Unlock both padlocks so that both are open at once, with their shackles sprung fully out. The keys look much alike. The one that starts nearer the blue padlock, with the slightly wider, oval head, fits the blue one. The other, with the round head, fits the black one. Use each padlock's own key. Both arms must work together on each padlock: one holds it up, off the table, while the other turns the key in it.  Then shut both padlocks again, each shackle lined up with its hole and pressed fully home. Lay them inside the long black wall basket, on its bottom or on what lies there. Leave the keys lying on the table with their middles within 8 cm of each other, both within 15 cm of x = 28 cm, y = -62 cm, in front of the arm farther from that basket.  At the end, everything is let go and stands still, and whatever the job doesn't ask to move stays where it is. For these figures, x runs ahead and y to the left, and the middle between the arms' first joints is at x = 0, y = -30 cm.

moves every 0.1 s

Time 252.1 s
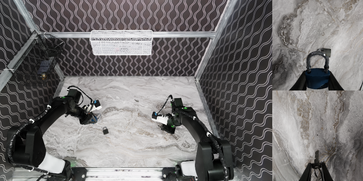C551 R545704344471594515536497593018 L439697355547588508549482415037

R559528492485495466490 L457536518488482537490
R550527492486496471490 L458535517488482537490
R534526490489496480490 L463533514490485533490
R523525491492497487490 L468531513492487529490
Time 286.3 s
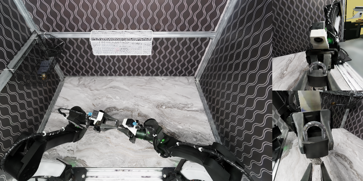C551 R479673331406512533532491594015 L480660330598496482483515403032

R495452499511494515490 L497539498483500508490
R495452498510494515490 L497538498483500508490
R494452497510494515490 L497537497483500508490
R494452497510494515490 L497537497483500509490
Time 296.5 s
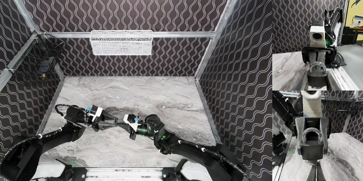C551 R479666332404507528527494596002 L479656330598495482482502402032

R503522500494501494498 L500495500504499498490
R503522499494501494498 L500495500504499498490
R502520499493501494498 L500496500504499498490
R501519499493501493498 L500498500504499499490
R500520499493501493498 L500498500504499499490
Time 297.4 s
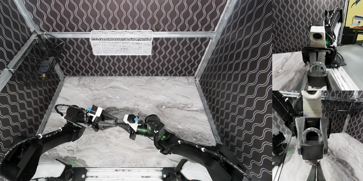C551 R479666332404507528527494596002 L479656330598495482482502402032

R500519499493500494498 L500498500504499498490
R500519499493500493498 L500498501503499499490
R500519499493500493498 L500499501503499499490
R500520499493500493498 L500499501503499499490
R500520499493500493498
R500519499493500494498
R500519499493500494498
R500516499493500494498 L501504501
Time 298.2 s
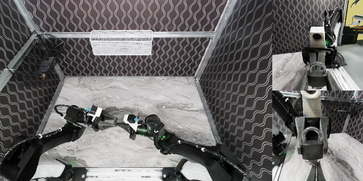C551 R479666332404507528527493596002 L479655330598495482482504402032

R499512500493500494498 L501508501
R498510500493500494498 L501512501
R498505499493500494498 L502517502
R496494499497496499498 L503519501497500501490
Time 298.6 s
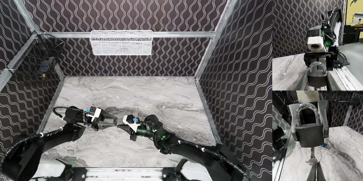C551 R480672332406517528528498596002 L479655331598493482483510402032

R495485500499493502498 L503518500495500502490
R494481500500486504498 L503514499495500502490
R493483498499478505498 L503513499494500502490
R492484494498472505498 L503514499494500502490
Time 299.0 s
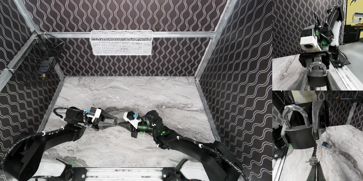C551 R480672335404518521521501598002 L479656331598493483483511402032

R492485489498468505498 L503514499494501502490
R492483485498466506498 L503513499494501502490
R493484484498465506498 L502508500495501502490
R495487484498465505498 L501503499
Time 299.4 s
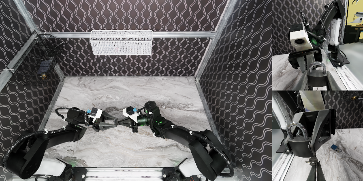C551 R479671336401516495495505600002 L479659332598494483484507402032

R496488484498467504498
R498489484498475504498
R500491483498482503498
R502493485497488502498
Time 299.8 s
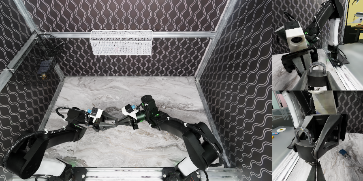C551 R478670335404514476476504597002 L479659332598494483484506402032

R501492489497492502498
R499491493498494502498
R499491494498495502498
R499492496498496502498
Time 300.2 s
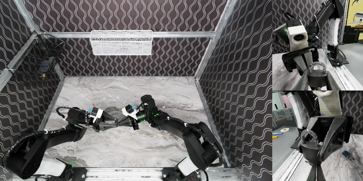C551 R478669333405513472473505596002 L479659332598494483483505402032

R499495497498497501498
R499496498
R499497499
R499497500
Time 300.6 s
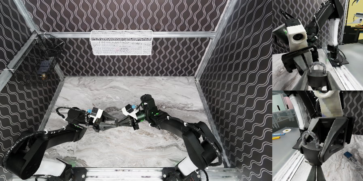C551 R478669333405512470471507595002 L479659331598494483483505402032

R500497500
R500498501
R500498501
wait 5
R500502500
R501506500
R502512500
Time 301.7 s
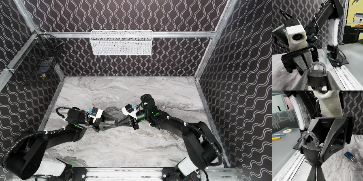C551 R478669333405511470470507595002 L479659331598494483483506402032

R503518500
R507523500
R511528501
R518531502499502497498
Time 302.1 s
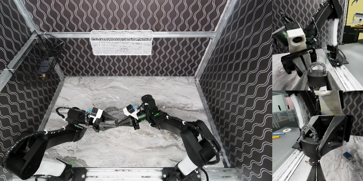C551 R479671334405510470470504595002 L479659331598494483483505402032

R523531503498502495498
R526531502496504490498
R527531501494506486498
R526528500494509480498
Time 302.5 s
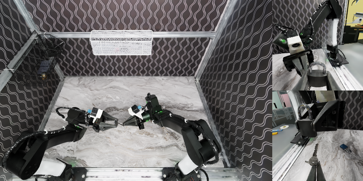C551 R486676337405516474475506597002 L479659331598494483483505402032

R526527500494512475498
R526527500494515471498
R527529500493516469498
R529531501492517467498
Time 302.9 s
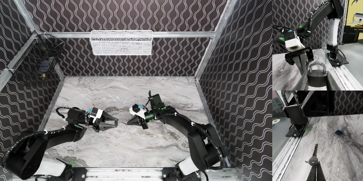C551 R492679340407535486490513599002 L479659331598494483483505402032

R530532502491518466498
R531532502491518465498
R532531501491519465498
R533530501491519465498
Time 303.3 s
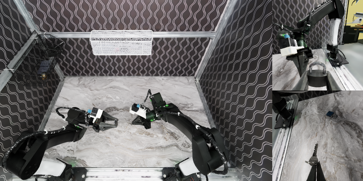C551 R498684343419559498510517598002 L479659331598494483483505402032

R535529501491520465498
R534528500491519465498
R535527500492519465498
R536527500492519465498
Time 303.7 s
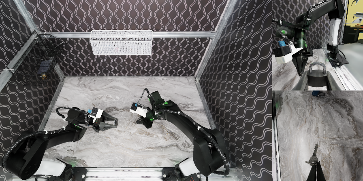C551 R505688345439579508531515594002 L479659331598494483483505402032

R538530500491520465498
R538532499490520465498
R539532499490520464498
R538527498491518466498
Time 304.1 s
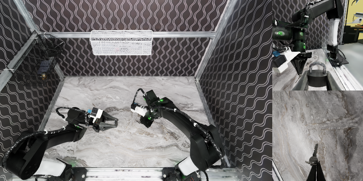C551 R510692347461591511548510587002 L479659331598494483483505402032

R536523497492516469498
R533519495493513474498
R529517492494510478498
R523513491495506484498
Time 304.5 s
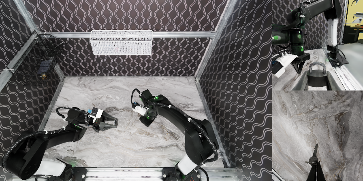C551 R516696349483598511561502579002 L479659331598494483483505402032

R519511490496504488498
R516509490496502490498
R514509490496501491498
R513509490496500492498
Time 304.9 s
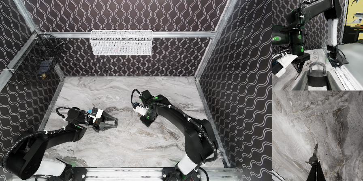C551 R517696349486598511563500578002 L479659331598494483483505402032

R513508490496500492498
R511508491496500493498
R508507492497500495498
R505505494498500497498
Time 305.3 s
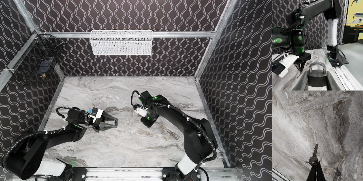C551 R519697348491599509563499578002 L479659331598494483483505402032

R503504496
R502503497
R502503498
R501501499
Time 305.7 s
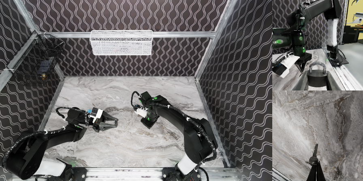C551 R520698347492599508563499578002 L479659331598494483483505402032

hold
hold
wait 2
R501503502500507500498
R502508503499514499498
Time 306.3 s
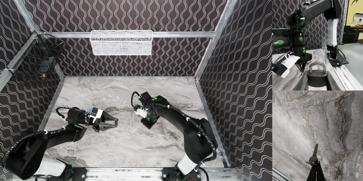C551 R520699346493599507565499576002 L479659331598494483483505402032

R503514505497526498498
R504520507496535498498
R505524508496541497498
R505525508496545497498
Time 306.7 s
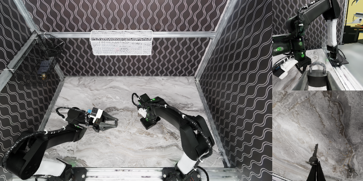C551 R521704346498600504585500553002 L479659331598494483483505402032

R505524510497545497498
R506523510497545497498
R505521508498537497498
R504519506498530498498
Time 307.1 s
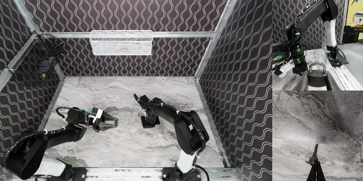C551 R522711348502600499598498517002 L479659331598494483483505402032

R502516503500519499498
R501515502501512499498
R500513501501507499498
R499512502501504499498
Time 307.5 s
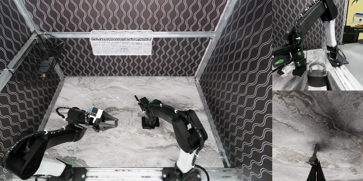C551 R523715347503600498600497505002 L479659331598494483483505402032

R500510503
R501509503
R501506503
R501505502
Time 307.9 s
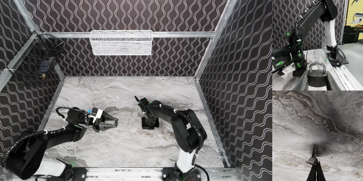C551 R522716347503600499600497503002 L479659331598494483483505402032

R501504502500495499498
R501504502500490499498
R501504502500480499498
R500503502500472499498
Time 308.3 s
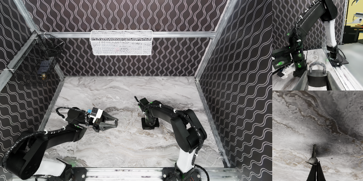C551 R522717347503600499600498509002 L479659331598494483483505402032

R499503502500463499498
R499503502501456499498
R498502502501450499498
R498502502501446499498
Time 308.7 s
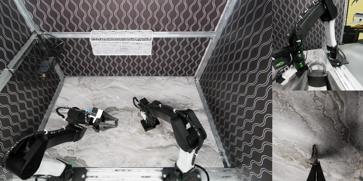C551 R523717348502600500587498549002 L479659331598494483483505402032

R497502501501444499498
R496502501500442499498
R496502500500441499498
R496502500500441499498
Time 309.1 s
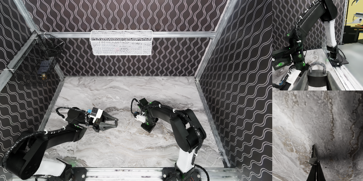C551 R523717348501600501551498586002 L479659331598494483483505402032

R495501501501441499498
R495501501501441499498
R495501500501443500498
R496501500500444500498
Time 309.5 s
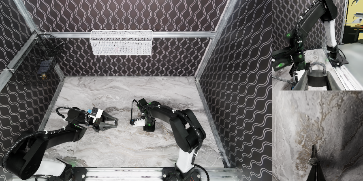C551 R522717349500600503501497600002 L479659331598494483483505402032

R496501499500448499498
R496501498500450499498
R496501497500456499498
R498501498500462499498
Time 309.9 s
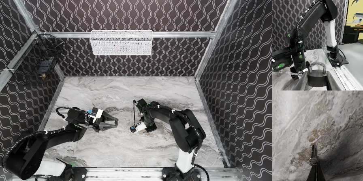C551 R521717349499600503458497591002 L479659331598494483483505402032

R499501498499469499498
R500501497499475499498
R500501497499483499498
R500501497499489499498
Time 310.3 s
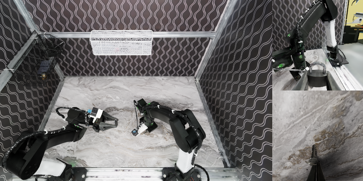C551 R521717349498600503441497580002 L479659331598494483483505402032

R500501497499493499498
R500501497499495499498
R500501497499496499498
R500501498
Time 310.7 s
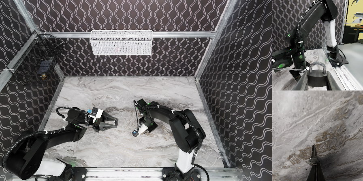C551 R520717349498600503437497578002 L479659331598494483483505402032

R501501498
R501501498
R501501498
R501501498
hold
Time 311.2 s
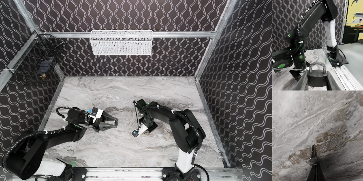C551 R520717349499600503436497577002 L479659331598494483483505402032

hold
hold
hold
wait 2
R500500501500501501514
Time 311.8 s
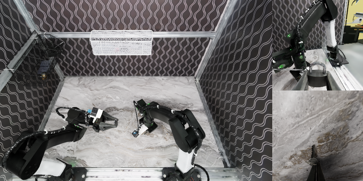C551 R521717348499600502436498577003 L479659331598494483483505402032

R500500501500501500508
R500500501500501500505
hold
hold
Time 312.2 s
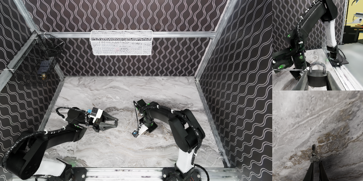C551 R521718348499600502436498577010 L479659331598494483483505402032

hold
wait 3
R499497501
R500494501
R500490501
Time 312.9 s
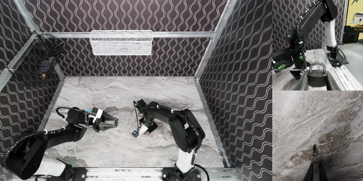C551 R521718348500600501436499577010 L479659331598494483483505402032

R499487503
R496486501502499501506
R495486498502499502506
R492489493502500502519
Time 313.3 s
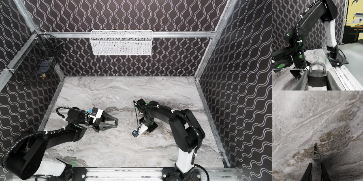C551 R521716347501600500436501577018 L479659331598494483483505402032

R488490490502500502516
R488491490502500502514
R491493490502500502506
R495493494
